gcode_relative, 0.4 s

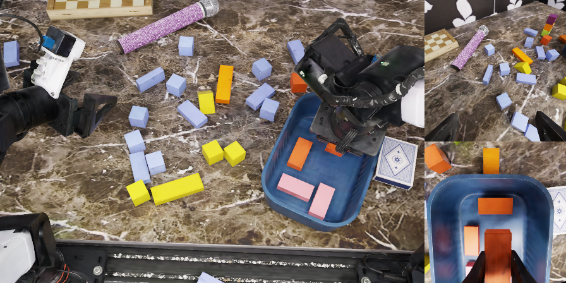R 220 -177 98, 33 -12 -94, -40 -92 -2, 28. L 259 241 152, 70 -50 -51, -58 -82 0, 84. Camera -147 20 702, 50 3 -87, 5 -100 0

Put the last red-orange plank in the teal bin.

T1 G91 G1 X0.7 Y-1.3 Z-44.0 A0.1 B0.0 C-0.2 S15.9
T2 G91 G1 X0.0 Y0.0 Z0.0 A0.0 B0.0 C0.0 S83.7
